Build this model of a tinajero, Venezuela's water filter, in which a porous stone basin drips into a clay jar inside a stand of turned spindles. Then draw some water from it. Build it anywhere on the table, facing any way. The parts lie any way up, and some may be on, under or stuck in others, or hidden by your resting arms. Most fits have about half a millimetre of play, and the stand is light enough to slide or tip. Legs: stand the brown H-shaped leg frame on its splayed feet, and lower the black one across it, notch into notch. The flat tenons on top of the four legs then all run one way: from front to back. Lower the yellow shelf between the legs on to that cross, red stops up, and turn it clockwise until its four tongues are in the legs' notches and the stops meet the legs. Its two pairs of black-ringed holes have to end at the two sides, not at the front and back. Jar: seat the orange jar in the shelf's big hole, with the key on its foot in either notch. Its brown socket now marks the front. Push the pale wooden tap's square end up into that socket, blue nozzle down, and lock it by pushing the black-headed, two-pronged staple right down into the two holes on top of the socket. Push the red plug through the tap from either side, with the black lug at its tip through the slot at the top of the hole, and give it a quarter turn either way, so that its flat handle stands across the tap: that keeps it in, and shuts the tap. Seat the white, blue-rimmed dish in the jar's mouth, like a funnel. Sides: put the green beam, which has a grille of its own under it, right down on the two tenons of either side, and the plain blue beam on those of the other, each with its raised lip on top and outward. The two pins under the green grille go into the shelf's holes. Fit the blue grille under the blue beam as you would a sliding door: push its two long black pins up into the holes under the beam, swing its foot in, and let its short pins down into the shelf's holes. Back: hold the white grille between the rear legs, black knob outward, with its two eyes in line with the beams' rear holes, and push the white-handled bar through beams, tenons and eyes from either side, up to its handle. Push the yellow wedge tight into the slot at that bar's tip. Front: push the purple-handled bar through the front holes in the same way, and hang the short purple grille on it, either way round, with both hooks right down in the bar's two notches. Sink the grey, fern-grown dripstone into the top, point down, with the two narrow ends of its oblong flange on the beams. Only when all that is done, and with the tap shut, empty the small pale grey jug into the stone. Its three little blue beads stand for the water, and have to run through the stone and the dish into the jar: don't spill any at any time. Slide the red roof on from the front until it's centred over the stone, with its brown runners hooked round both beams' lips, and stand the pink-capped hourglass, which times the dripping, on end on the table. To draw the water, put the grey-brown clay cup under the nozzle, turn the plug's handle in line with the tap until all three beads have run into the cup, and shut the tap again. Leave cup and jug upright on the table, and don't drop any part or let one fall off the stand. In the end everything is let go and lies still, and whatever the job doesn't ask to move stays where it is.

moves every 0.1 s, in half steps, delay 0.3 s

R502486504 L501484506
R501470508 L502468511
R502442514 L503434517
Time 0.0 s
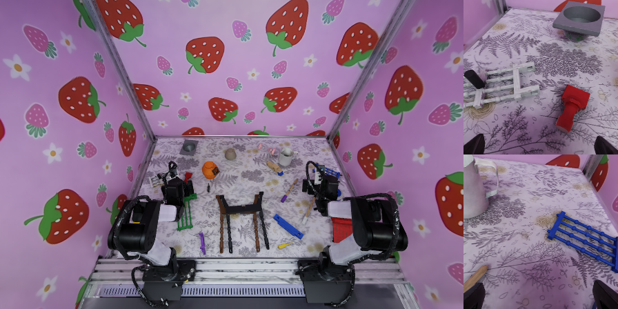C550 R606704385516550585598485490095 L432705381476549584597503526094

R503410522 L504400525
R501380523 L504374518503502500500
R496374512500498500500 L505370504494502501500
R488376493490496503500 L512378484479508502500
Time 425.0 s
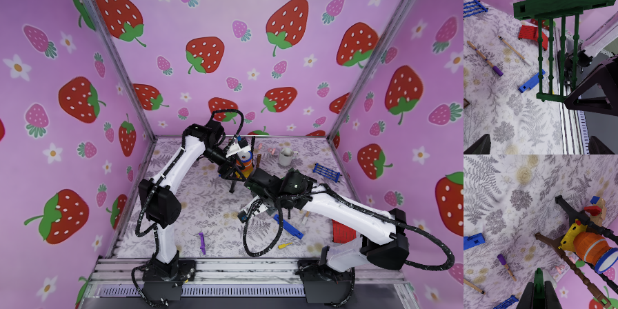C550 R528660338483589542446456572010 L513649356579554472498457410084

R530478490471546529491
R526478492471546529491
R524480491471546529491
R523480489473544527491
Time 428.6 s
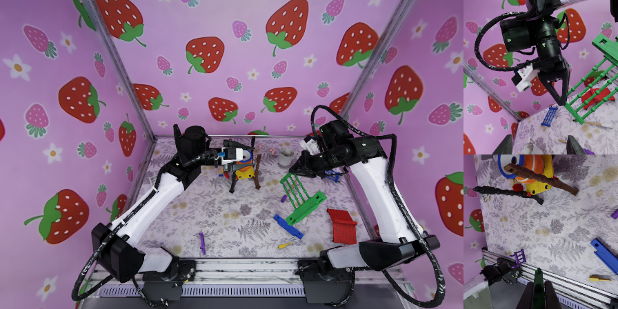C550 R555640353442578525579561490010 L520616351600505505501558418046

R496482532469538539491 L501500508
R497482535469538539491 L501500506
R497482535469536539491
R497486535468536541491
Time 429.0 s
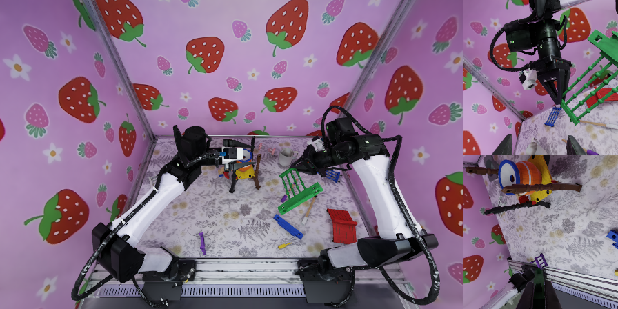C550 R557638357438573527566568467010 L520616352600504508505559419046

R498488536468536541491
R497492538468534541491
R496498539465534541491
R495508541462532542491
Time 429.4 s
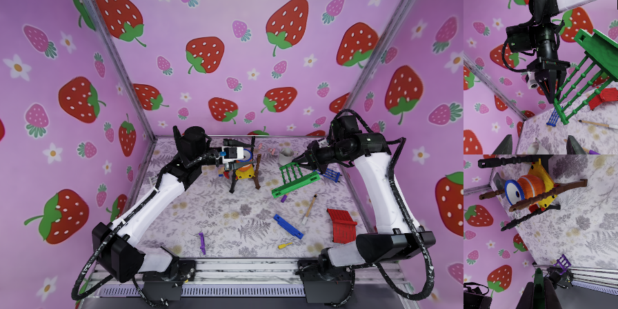C550 R559636362434568532547571447010 L520615353600503509505559419046

R494512542462532542491
R487516538467526538491
R481516533473520533491
R480512527480514527491
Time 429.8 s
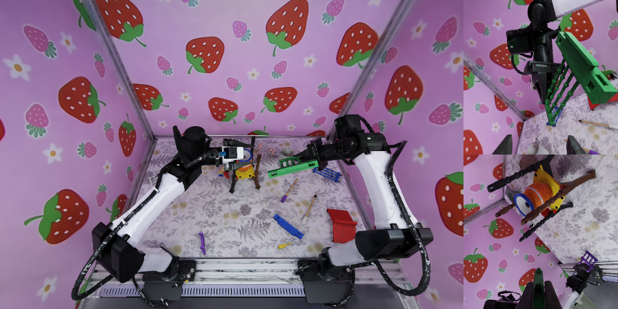C550 R560637368430562535525567430010 L520615353600503509505559419046

R479510522485510524491
R478510516490506520491
R476512512493502517491
R474510508494500515491
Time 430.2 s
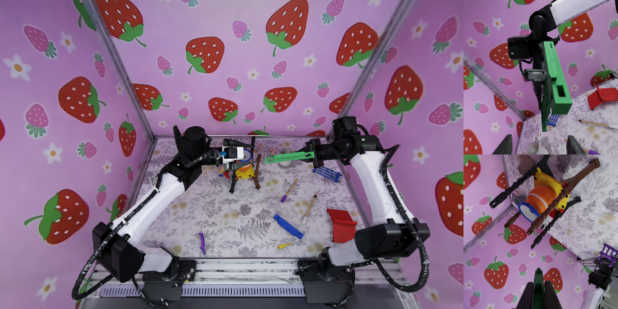C550 R559640372428559537511561422010 L520616353600503509505559419046

R474506505497498515491
R478502503498498513491
R483496500499498512491
R484490498500496510491
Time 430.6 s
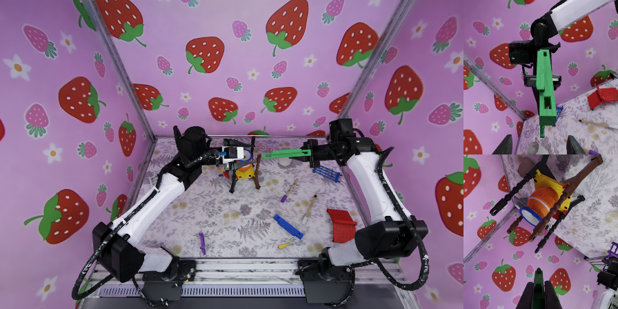C550 R558643374427558537506559419010 L520616353600503509505559419046

R484492495500496510491
R485492494500496510491
R485492494498496509491
R488492493500496507491
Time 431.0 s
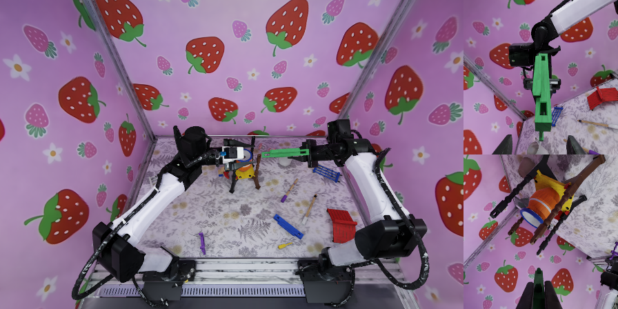C550 R557643375427557537504558419010 L520616353600503509505559419046

R492490494501496506491
R496494495
R500496497
hold
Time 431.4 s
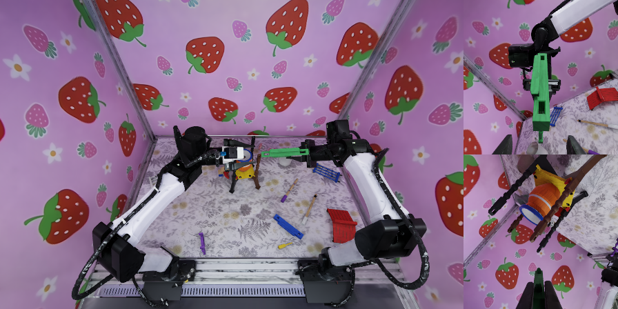C550 R555643374425555536504558419010 L520616353600504509505559419046

hold
hold
hold
L509498502
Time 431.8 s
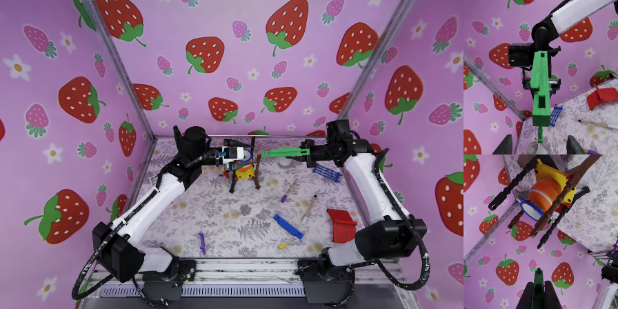C550 R555642374424554536504558419010 L520616353600504509505559419046

L517498500
L524496501
L528494503
L526490505
L527490507
L524490508
L521490508
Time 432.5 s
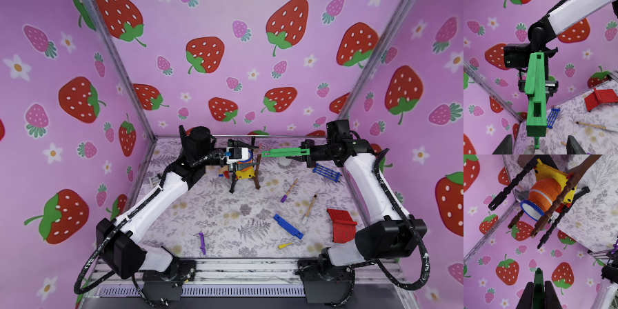C550 R555642374424554536504558419010 L525617352600504507503558419046

L517490507
L518490506
L518488506
L520488507
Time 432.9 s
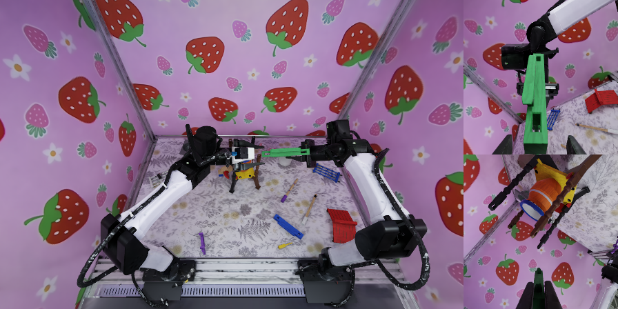C550 R555642374424554536504558419010 L528617353600505507503558418046

L512486507
L506488505
L502486504
L502486504
